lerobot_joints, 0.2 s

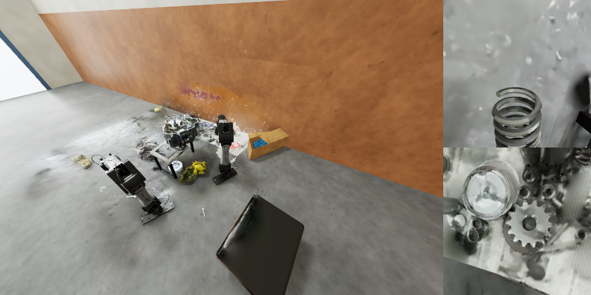R joints -27 92 67 -37 -5 26, 355 -424 121, 45 -14 -88, -72 -64 -26, 37. L joints 23 82 61 -54 16 -25, 289 333 124, 34 -16 -93, 66 -66 35, 22. Camera -491 77 903, 61 -38 -69, -52 -85 0
{"right_j1.pos": -26.6, "right_j2.pos": 92.4, "right_j3.pos": 66.9, "right_j4.pos": -36.9, "right_j5.pos": -4.5, "right_j6.pos": 25.8, "right_grip.pos": 40, "left_j1.pos": 23.1, "left_j2.pos": 82.1, "left_j3.pos": 60.7, "left_j4.pos": -53.7, "left_j5.pos": 16.4, "left_j6.pos": -25.5, "left_grip.pos": 24}

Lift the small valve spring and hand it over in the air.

{"right_j1.pos": -27.6, "right_j2.pos": 101.7, "right_j3.pos": 74.0, "right_j4.pos": -36.6, "right_j5.pos": 4.8, "right_j6.pos": 31.2, "right_grip.pos": 39, "left_j1.pos": 24.9, "left_j2.pos": 91.1, "left_j3.pos": 66.4, "left_j4.pos": -54.0, "left_j5.pos": 10.0, "left_j6.pos": -30.5, "left_grip.pos": 0}
